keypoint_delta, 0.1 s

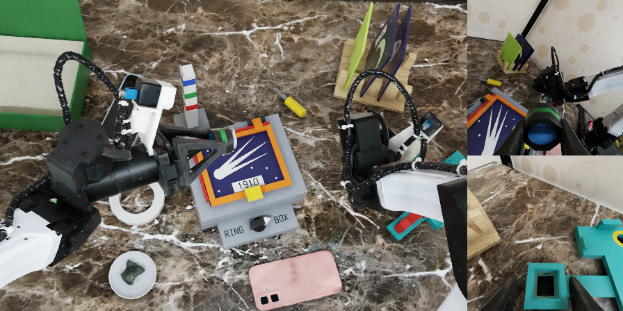R 350 816 371, 68 52 51, 60 -1 -80, 56. L -9 634 296, 91 13 39, 38 -62 -69, 36. Camera 850, 3 92 40, 100 -4 0

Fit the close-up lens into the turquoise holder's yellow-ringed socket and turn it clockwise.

R503502503504499496498500502 L500500500486522525514478475
